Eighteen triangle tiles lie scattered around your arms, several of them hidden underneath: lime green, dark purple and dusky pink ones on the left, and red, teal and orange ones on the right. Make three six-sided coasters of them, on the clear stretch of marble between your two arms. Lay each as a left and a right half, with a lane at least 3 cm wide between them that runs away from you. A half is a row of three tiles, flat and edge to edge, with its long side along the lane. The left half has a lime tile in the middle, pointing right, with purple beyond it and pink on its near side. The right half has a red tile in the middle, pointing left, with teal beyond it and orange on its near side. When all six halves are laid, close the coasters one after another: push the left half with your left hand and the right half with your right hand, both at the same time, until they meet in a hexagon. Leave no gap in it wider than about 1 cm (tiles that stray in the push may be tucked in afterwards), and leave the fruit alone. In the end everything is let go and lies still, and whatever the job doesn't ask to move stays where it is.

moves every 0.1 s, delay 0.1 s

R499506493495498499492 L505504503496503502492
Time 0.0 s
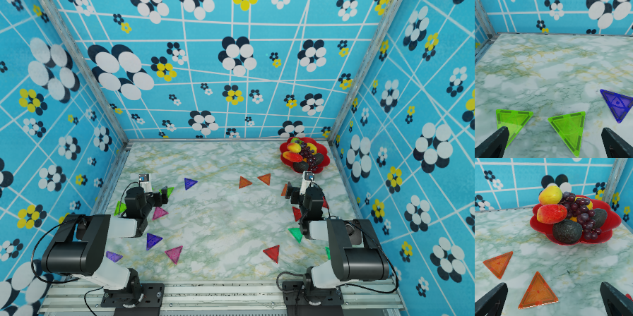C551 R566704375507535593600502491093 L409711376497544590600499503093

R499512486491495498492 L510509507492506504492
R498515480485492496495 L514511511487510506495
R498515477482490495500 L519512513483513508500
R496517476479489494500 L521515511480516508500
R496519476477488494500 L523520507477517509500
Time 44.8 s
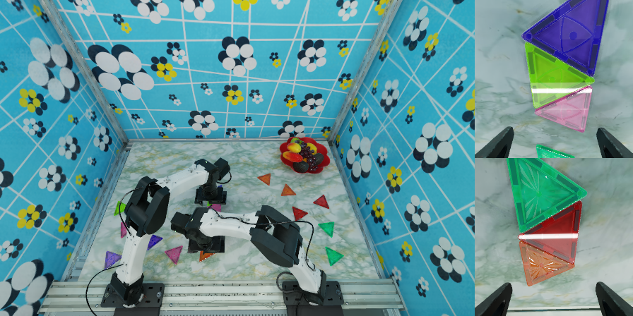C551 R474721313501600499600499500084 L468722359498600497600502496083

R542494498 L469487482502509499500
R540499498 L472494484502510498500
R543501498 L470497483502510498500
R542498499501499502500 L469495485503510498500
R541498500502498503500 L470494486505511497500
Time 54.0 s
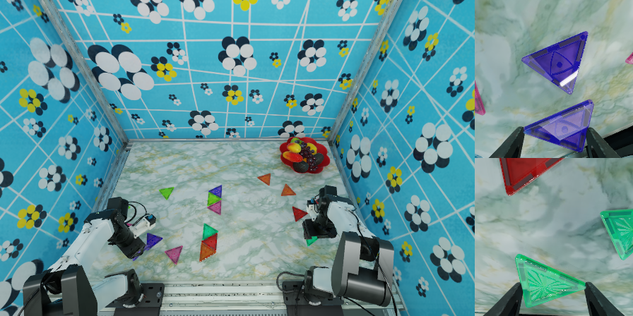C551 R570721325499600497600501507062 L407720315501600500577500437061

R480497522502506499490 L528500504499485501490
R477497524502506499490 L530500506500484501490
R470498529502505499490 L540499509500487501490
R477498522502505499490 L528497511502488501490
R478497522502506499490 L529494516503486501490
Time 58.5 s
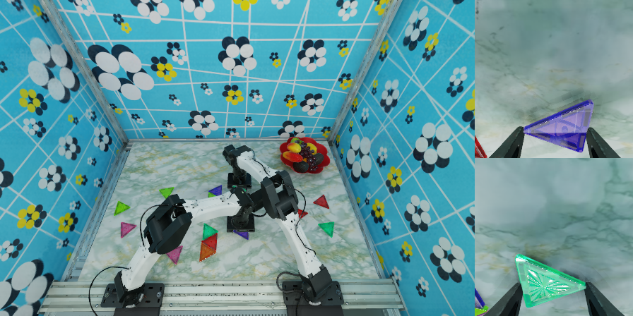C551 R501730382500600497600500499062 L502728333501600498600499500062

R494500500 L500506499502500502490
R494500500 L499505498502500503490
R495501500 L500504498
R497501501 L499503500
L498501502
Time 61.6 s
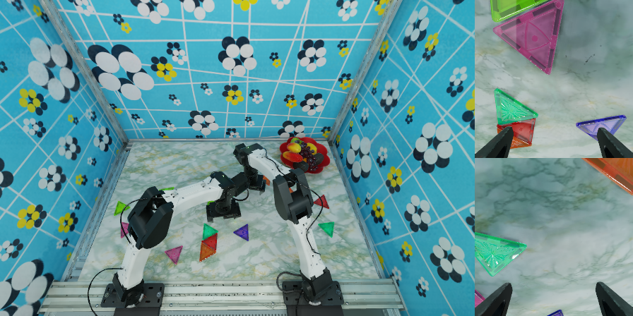C551 R515721374503600494597496476084 L481719344496600496598505521084

R525487493505512503500 L467495523503494497500
R525488494505512503500 L467497523504495497500
R524489494505512502500 L467499522504495497500
R524489494505512502500 L466499523504495497500
R525490493504512502500 L466498524504495497500
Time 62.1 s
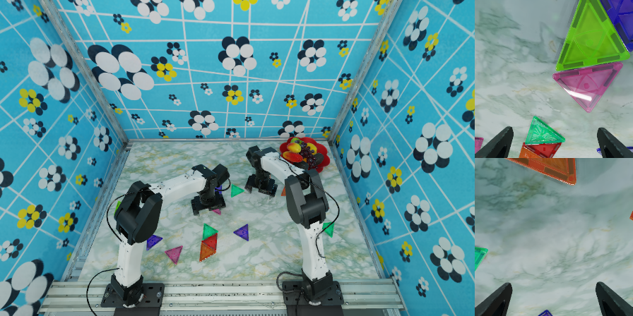C551 R526721369502600495592496462084 L466721353497600496595505532084

R525490492504512502500 L468497524504495497500
R526490492504512502500 L467496523504495498500
R526491491504512502500 L466495523504495498500
R525491491504512502500 L466496522503496498500
R525491491504512502500 L464496522503495498500
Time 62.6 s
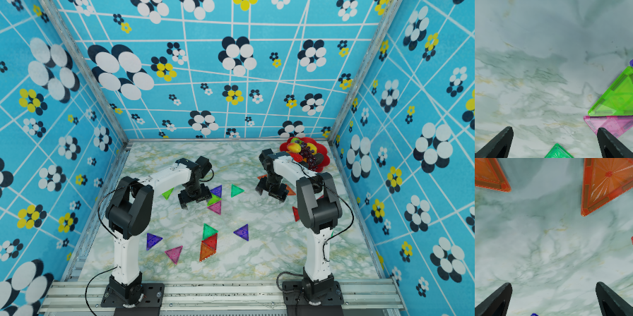C551 R538721365501600495586496449084 L452722362498600497590503543084

R526491491504512501500 L464496522503495499500
R525492491504511501500 L466496522503495499500
R525492491503511501500 L466496524503495499500
R526493490503512501500 L466496527503495499500
R526494490503511501500 L466499525501495500500
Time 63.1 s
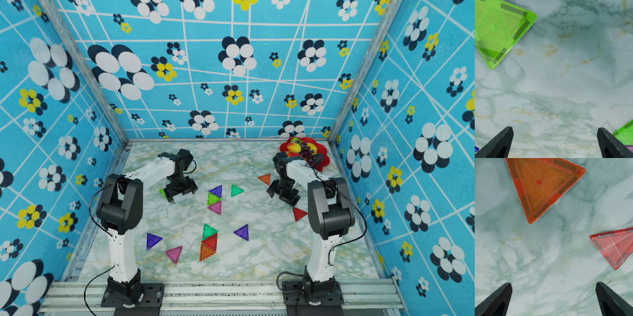C551 R548721361501600496577496437084 L437721371499600499585501552084

R528495488503512501500 L465501522500495500500
R527496488503512501500 L467502519499495500500
R525496489503511501500 L470501516500495500500
R520500492503510501500 L475502514500495500500
R515502494503509501500 L481504511500496500500
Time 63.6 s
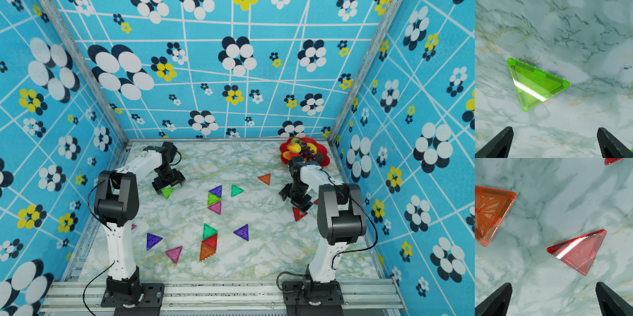C551 R560722356500600496567496426084 L423721380499600499579501561084

R512504495503509501500 L485504509500496500500
R510503496503508501500 L487504508500497500500
R506499499503506501500 L491503505
R503499500504505501500 L494504505500498500500
R500500501503505501500 L496506503
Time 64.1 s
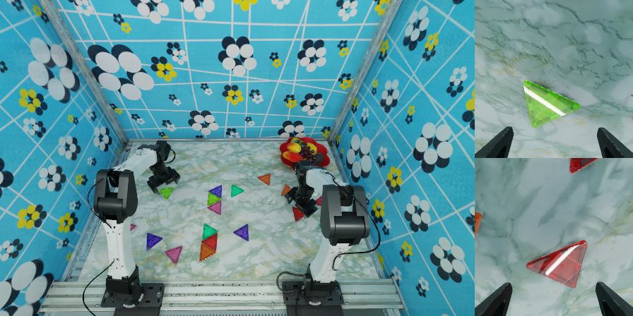C551 R564725354500600496561497421084 L419723382499600499576501565084

R500503499503505501500 L497508503500498500500
R500503500503505501500 L496508503501497500500
R500505499502505501500 L496509504501496500500
R500502500502504501500 L497508504501497500500
R500501500501503501500 L497507502
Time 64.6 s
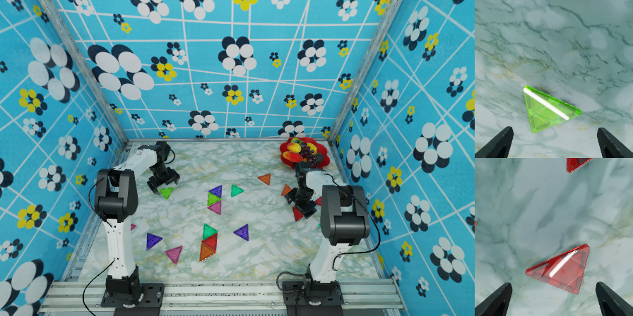C551 R564727355500600498558498418084 L418725383499600498575502566084

L498505502
R500500497 L498504502
R500500497 L498503502
R500500497 L498503502
R500500497 L498503501
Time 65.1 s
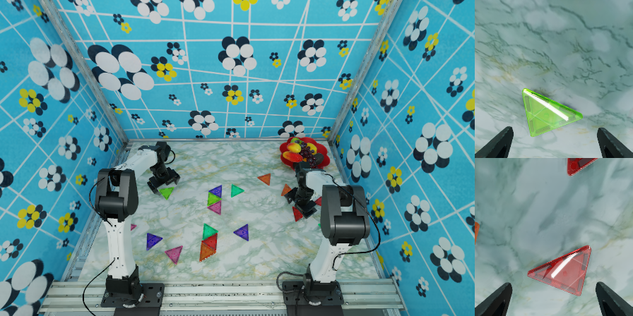C551 R564727355500600498556498417084 L418725383499600499575501567084

R499500498 L499503500
L499503499
L500503498
L500502498
hold
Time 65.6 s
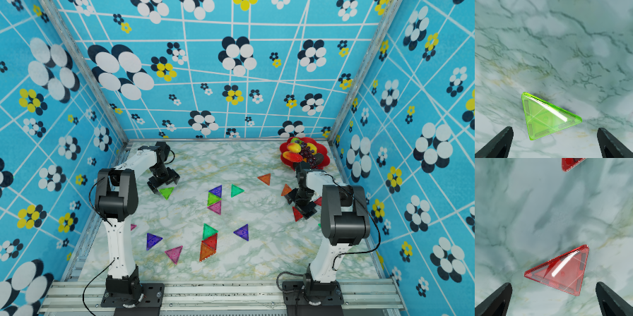C551 R564727354499600497556498417084 L417726383499600499574501567084

hold
hold
hold
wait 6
R502502501500501500492 L500503499500500500492
R504504501500501500492 L500505499500499500492
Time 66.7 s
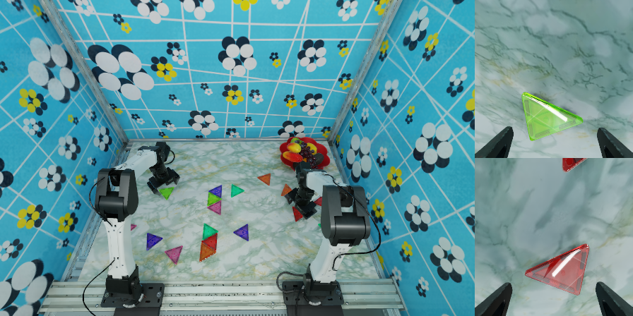C551 R564727354499600498556499417082 L417726383499600499574501567081

R504505502500501500495 L500505499500499500495
R503507501 L500505502
R501509500 L500506503
R501510499 L500506503
R501510499 L500505502
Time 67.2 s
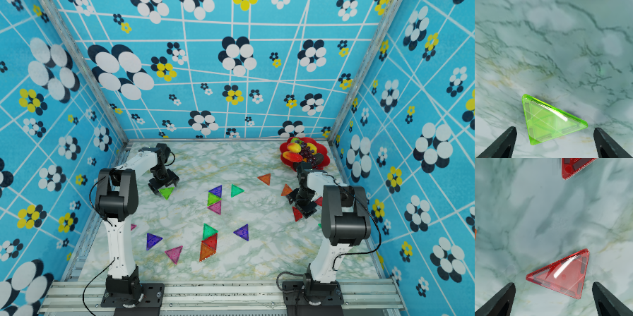C551 R564728355499600499555500416077 L417729382499600498574502568077

R501508500 L500503503
R501507499 L500501503
R501507498 L500501502
R501508498 L500501502
R501507498
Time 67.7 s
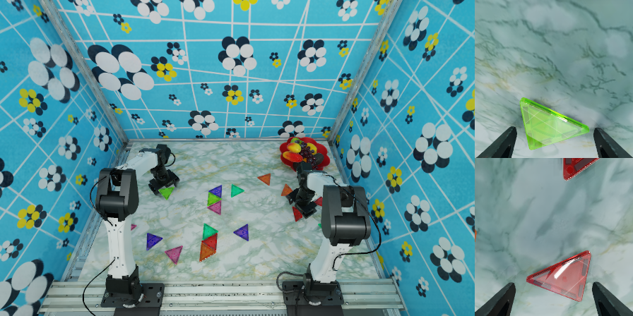C551 R565728355499600500555501416077 L417729382499600498574502568077

R500507498 L500500502
R500506498
R500503499
hold
hold
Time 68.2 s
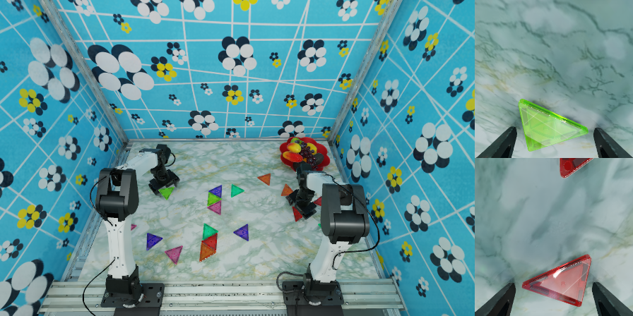C551 R565730355499600498555499416077 L417729383499600498573501568077

hold
R500500500500500500473 L500500500500500500473
R500500500500500500473 L500499500500500500473
R500500500500500500485 L500499500501500500486
R500499500500500500489 L500499500500500500489
